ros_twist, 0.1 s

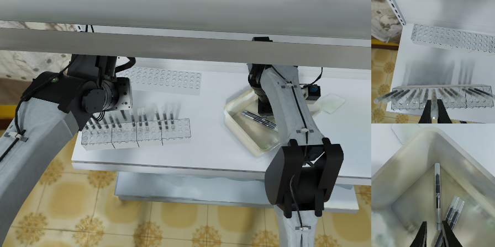R 520 -258 67, 12 -49 -87, -99 4 -16, 21. L 452 168 198, 57 7 -82, 13 -99 1, 9. Camera 120 -18 711, 46 3 -89, 6 -100 0

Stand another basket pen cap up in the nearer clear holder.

right_twist: {linear: {x: 0.000, y: 0.000, z: 0.000}, angular: {x: 0.00, y: 0.00, z: 0.00}}
right_gripper: {position: 0.021}
left_twist: {linear: {x: 0.000, y: 0.000, z: -0.008}, angular: {x: 0.00, y: 0.02, z: 0.01}}
left_gripper: {position: 0.001}
